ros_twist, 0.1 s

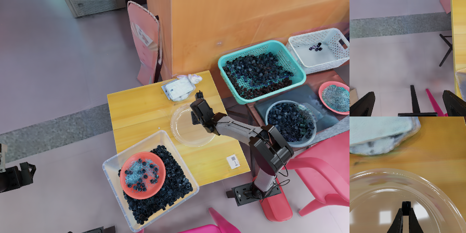R 425 -254 14, 61 -4 -79, -6 -100 1, 10. L 275 445 272, 45 0 -89, -1 -100 0, 92. Camera 51 -28 966, 37 -10 -92, -26 -96 0

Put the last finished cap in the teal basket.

right_twist: {linear: {x: -0.004, y: -0.018, z: 0.157}, angular: {x: 0.00, y: 0.00, z: 0.00}}
right_gripper: {position: 0.001}
left_twist: {linear: {x: 0.000, y: 0.000, z: 0.000}, angular: {x: 0.00, y: 0.00, z: 0.00}}
left_gripper: {position: 0.092}
